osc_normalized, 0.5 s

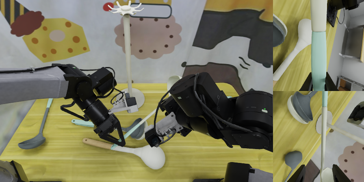R 196 -122 184, 65 30 -70, 48 55 68, 49. L 120 19 130, -49 -59 -64, -64 -25 73, 20. Camera -55 -26 552, 67 -1 -75, -1 -100 0

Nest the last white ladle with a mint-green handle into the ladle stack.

[0.053, -0.317, 0.007, -0.074, 0.106, -0.205, -0.09, 0.215, 0.282, -0.105, 0.147, -0.220, -0.142, 1.00]
